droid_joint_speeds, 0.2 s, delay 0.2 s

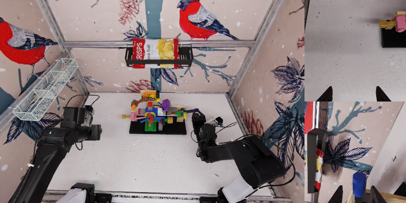R joints 19 93 24 70 18 74, 408 -225 173, 100 0 1, 1 -27 -96, 37. L joints -3 54 59 -58 -2 -4, 250 295 216, 60 1 -80, 1 -100 0, 59. Camera -120 -6 802, 70 4 -72, 3 -100 -2

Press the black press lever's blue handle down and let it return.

[-0.03, 0.12, 0.09, 0.05, -0.03, 0.01, 0.77, 0.00, 0.00, 0.00, 0.00, 0.00, 0.00, 0.35]
